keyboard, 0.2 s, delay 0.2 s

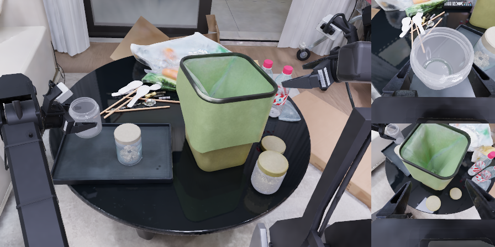R 274 347 550, -60 58 55, 68 0 73, 100. L -266 599 656, 65 41 63, 68 5 -73, 86. Camera 719, 4 68 73, 100 -6 0

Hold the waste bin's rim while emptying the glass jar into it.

R> r1 s2 q1 L> a1 f13 x23
